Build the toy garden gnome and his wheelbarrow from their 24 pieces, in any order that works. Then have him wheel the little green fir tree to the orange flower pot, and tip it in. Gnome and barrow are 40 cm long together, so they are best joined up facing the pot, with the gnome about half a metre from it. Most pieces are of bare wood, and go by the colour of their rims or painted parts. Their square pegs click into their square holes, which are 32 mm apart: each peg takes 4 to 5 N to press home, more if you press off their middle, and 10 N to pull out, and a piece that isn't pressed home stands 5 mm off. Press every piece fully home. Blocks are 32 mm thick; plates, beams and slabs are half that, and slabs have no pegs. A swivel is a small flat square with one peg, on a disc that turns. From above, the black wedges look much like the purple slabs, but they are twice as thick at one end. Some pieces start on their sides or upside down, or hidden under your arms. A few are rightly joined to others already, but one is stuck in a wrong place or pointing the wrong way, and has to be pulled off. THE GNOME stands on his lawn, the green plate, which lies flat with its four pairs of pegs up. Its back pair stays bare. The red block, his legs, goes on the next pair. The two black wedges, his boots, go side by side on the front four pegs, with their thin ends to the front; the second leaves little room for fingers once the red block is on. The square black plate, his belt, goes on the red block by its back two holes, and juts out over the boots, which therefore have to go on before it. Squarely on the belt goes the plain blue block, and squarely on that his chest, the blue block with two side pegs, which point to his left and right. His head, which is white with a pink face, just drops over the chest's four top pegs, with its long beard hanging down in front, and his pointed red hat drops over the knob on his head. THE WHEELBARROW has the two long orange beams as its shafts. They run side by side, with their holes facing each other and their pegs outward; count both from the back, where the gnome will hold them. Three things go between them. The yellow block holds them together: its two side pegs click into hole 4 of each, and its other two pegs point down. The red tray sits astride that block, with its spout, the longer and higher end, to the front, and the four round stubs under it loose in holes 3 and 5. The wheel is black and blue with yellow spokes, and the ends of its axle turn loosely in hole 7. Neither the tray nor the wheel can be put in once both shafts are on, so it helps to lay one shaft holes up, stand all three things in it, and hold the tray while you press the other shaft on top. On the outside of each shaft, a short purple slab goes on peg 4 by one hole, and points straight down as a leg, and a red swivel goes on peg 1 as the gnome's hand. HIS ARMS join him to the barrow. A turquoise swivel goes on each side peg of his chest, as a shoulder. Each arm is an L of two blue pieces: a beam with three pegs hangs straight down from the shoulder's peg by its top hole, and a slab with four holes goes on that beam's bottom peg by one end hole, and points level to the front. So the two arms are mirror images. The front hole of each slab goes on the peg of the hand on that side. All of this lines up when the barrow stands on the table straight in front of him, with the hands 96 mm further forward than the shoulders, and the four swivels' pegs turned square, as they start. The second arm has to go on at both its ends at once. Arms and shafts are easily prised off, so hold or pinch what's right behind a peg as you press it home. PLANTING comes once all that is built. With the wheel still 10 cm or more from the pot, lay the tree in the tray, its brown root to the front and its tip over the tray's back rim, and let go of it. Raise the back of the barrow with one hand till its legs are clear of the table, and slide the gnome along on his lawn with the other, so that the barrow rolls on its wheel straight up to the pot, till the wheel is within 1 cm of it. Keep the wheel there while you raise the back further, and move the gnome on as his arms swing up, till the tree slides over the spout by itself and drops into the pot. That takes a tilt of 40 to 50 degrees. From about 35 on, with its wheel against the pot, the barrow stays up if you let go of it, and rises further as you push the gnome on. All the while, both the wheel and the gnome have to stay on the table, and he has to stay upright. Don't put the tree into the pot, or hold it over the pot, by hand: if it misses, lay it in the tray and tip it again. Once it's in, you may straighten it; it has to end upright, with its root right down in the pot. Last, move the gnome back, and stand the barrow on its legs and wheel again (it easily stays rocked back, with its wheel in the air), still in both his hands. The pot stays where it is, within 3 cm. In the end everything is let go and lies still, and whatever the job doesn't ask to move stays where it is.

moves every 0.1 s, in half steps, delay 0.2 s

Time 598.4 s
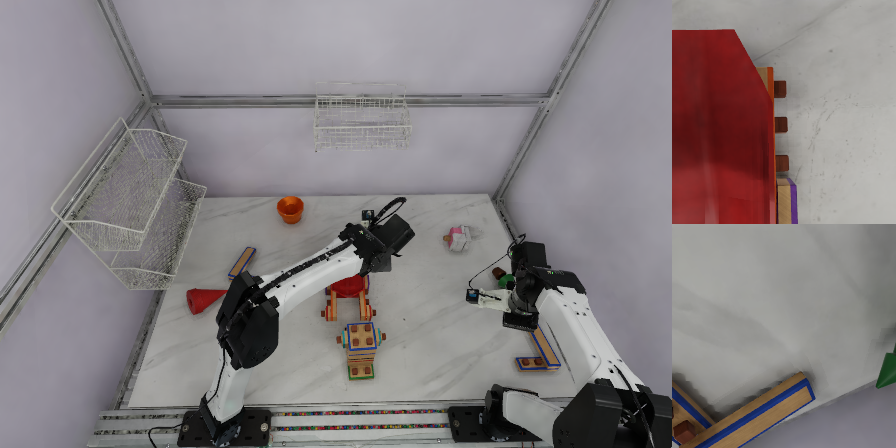C549 R618690341530594519524473593056 L527678375504582557600497497028

R519536411440466490500 L498546484483498506500
R514526424451472494500 L498544484483498506500
R511524430455476496500 L498544484482500504500
R510524438459480497500 L500544486484500504500
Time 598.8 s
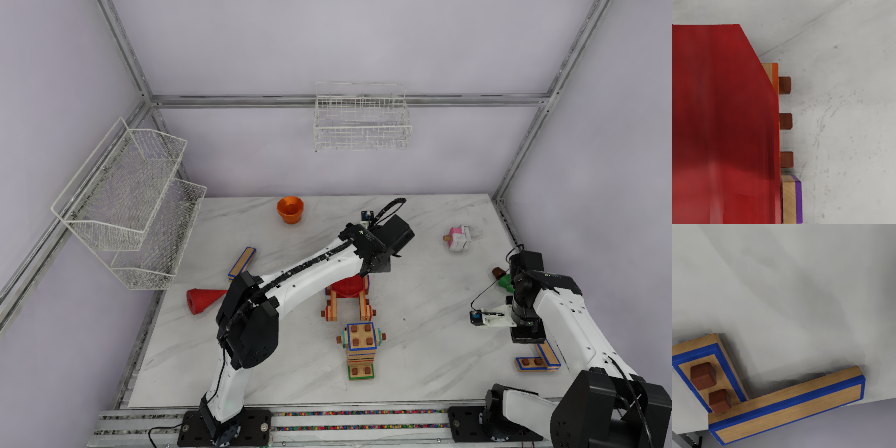C549 R622695333535594504510492599056 L527678374503583556600498497028

R508526438460482499500 L500544486484500504500
R505520447466486500500 L500544486484500504500
R502520453472490502500 L500544486484500504500
R501520458476492501500 L500544486484500504500
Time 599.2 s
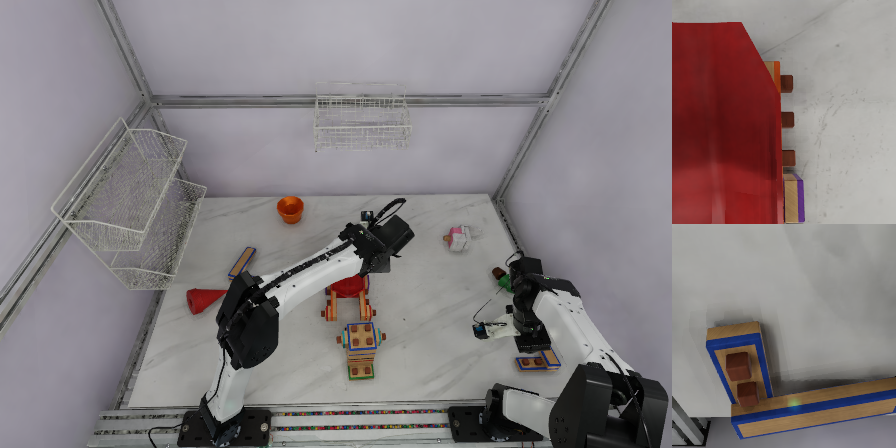C549 R624698328537593496502504600056 L526678374503583556600499497028

R501524458476492501500 L500544486484500504500
R503524463478492501500 L500542486484500504500
R504524465480494503500 L500542488484500504500
R504520467482494502500 L501538490486500504500
